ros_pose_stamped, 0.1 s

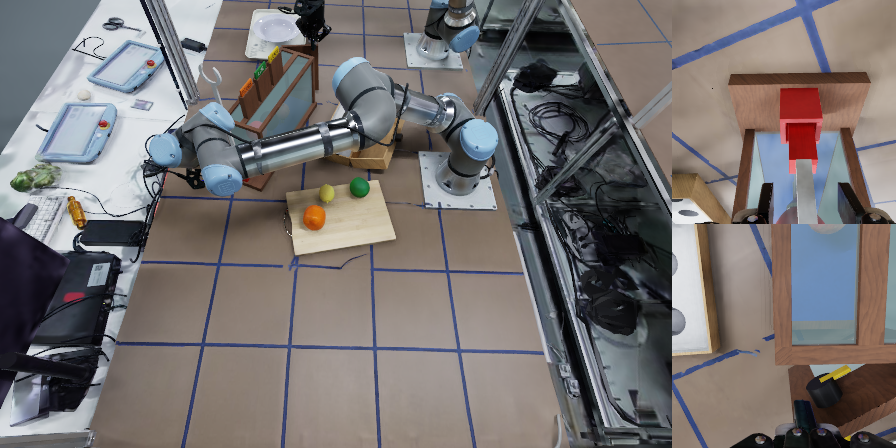R 528 -32 236, 1 -1 -100, 93 -37 1, 0. L 762 422 145, -24 -57 -78, 93 -37 -1, 46. Camera 457 1128 1017, -2 -49 -87, -100 -2 4
right_pose: {position: {x: 0.5280, y: -0.0319, z: 0.2358}, orientation: {x: 0.828, y: 0.560, z: 0.000, w: 0.005}}
right_gripper: {position: 0.0002}
left_pose: {position: {x: 0.7620, y: 0.4217, z: 0.1450}, orientation: {x: 0.782, y: 0.529, z: -0.274, w: 0.182}}
left_gripper: {position: 0.0456}

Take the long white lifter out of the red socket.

right_pose: {position: {x: 0.5295, y: -0.0740, z: 0.2169}, orientation: {x: 0.829, y: 0.560, z: -0.001, w: 0.004}}
right_gripper: {position: 0.0000}
left_pose: {position: {x: 0.7568, y: 0.4065, z: 0.1312}, orientation: {x: 0.784, y: 0.526, z: -0.274, w: 0.184}}
left_gripper: {position: 0.0421}
